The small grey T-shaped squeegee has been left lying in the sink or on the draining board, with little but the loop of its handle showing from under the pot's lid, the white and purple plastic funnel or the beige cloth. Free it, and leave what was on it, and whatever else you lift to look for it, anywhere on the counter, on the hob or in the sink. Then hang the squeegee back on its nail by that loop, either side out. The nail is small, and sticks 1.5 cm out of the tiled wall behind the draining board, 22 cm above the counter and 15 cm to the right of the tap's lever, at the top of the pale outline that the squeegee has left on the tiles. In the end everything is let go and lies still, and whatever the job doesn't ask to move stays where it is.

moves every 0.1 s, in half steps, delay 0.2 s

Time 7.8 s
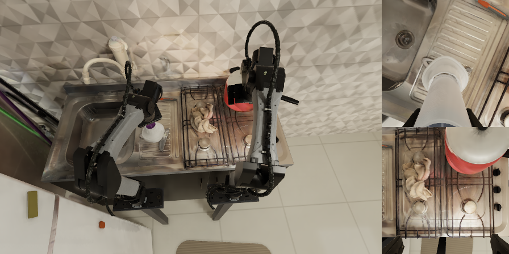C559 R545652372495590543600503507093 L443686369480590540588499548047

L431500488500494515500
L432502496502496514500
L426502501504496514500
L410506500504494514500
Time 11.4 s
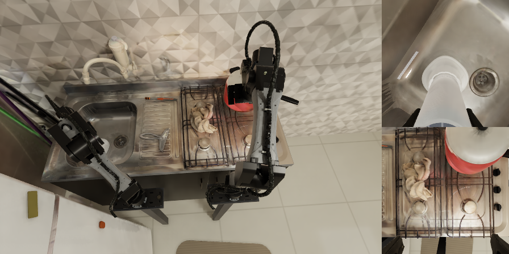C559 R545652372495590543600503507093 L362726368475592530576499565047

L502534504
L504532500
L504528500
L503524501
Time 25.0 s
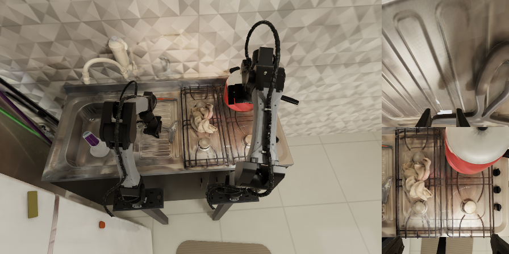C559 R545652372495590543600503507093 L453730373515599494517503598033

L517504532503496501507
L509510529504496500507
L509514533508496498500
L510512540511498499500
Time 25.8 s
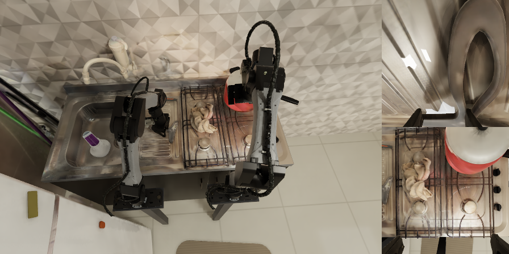C559 R545652372495590543600503507093 L460734377514598488517510598046

L506508541516498497500
L506510541516498497500
L505512540516498497500
L505516540516498497500
L504514538514500498500
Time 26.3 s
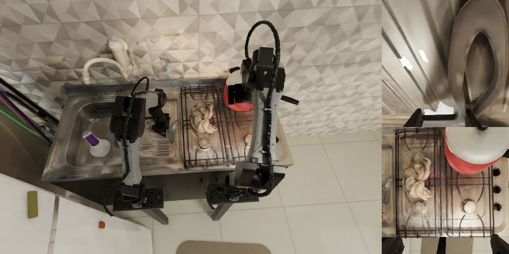C559 R545652372495590543600503507093 L460735377514598488517509598046

L503514534514500498500
L503512534513500499500
L503512534513500499500
L503512534513500499500
L503512534513500499500
L503512534513500499500
L503512534513500499500
L503512534513500499500
L503512534513500499500
L503512534513500499500
L503512534513500499500
L503512534513500499500
L500502515506500499500
L500494496500500500500
L501476497
L499458498
L501450511504500500500
L501444530513498499500
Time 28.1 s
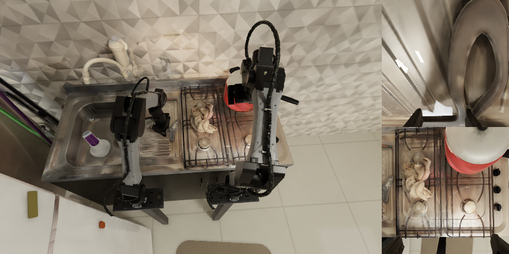C559 R545652372495590543600503507093 L460735377514598488517509598046

L503440554522498496508
L504436566529498495508
L504442560526498495500
L501448550524498495500
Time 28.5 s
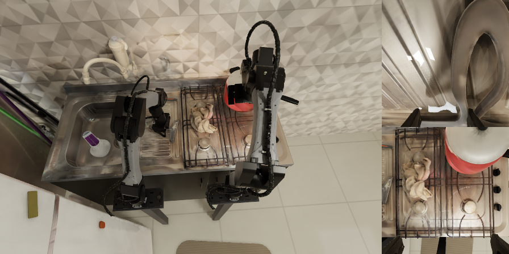C559 R545652372495590543600503507093 L460733377514598486517512598052

L501452541521498497500
L500454538521498497500
L500454538521498497500
L500454538520498495500
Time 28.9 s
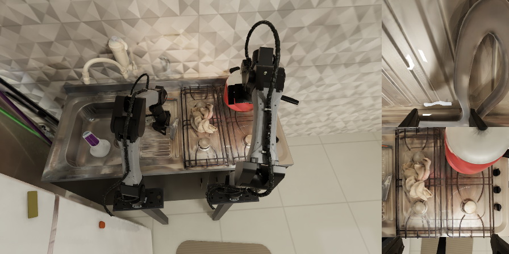C559 R545652372495590543600503507093 L461732379514598488517509598054

L501460535518498496500
L502474528512500497500
L502492514506500499500
L500502504
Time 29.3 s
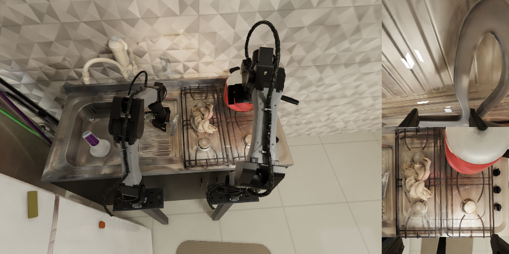C559 R545652372495590543600503507093 L461726383515599496517501598054

L499506498
L499506498
L498506496
L498506496
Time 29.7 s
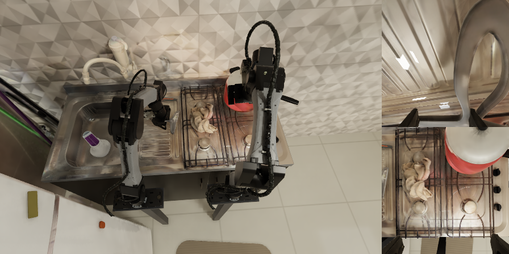C559 R545652372495590543600503507093 L462725384515599497517500598054

L497504495
L497504495
L497504495
L498504496
L498504496
L498504496
L486508498510498498484
L471512500522498496484
L460512503532498494477
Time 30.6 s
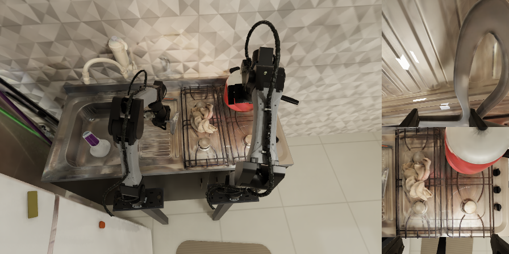C559 R545652372495590543600503507093 L461727383515599497517500599047

L461502520542500491485
L471498538542502491487
L479502541537504494494
L488506541526506495500
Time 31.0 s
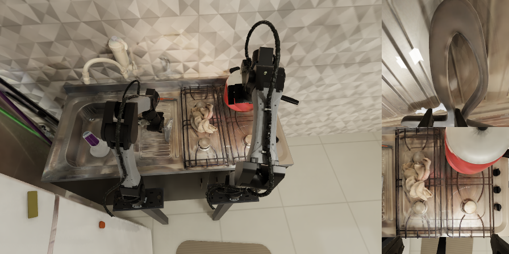C559 R545652372495590543600503507093 L453731379516598508513490599021

L489510534518506496500
L494502529514506498500
L494510520510506498500
L497516512505506497500
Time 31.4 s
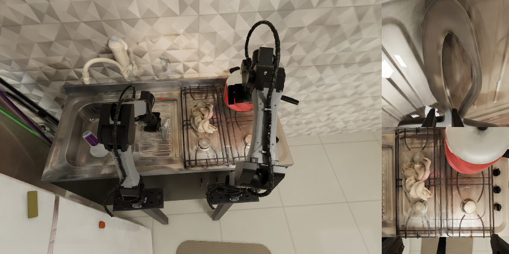C559 R545652372495590543600503507093 L451732383517597517513480597018

L493520510
L493524508
L494526505
L493528503
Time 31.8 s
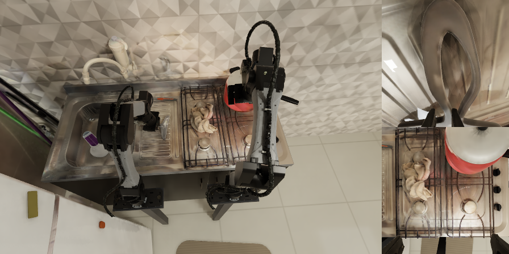C559 R545652372495590543600503507093 L449733384518596519514478597018

L495524504
L499520503
L502516504
L503514501
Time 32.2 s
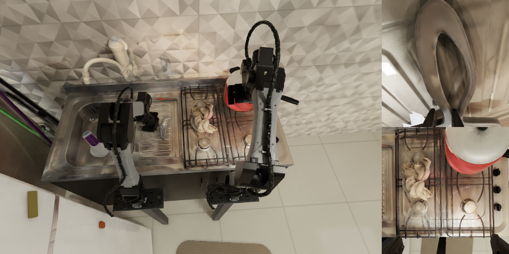C559 R545652372495590543600503507093 L448735385518596519514478597018

L503514501
L503514501
L503510501
L502508499
